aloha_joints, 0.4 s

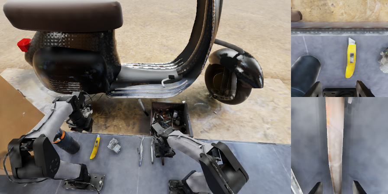R joints 38 81 41 -49 1 35, 156 -140 182, -1 0 -100, 5 -100 0, 44. L joints 7 82 67 -77 1 7, 227 300 289, -5 -1 -100, 0 -100 1, 52. Camera -87 -55 974, 65 4 -76, 6 -100 0
[0.118, 1.440, 1.174, -1.338, 0.012, 0.123, 0.56, 0.666, 1.414, 0.708, -0.855, 0.012, 0.617, 0.47]

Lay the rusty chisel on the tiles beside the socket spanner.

[0.118, 1.440, 1.174, -1.338, 0.012, 0.123, 0.56, 0.665, 1.370, 0.776, -0.971, 0.015, 0.620, 0.48]
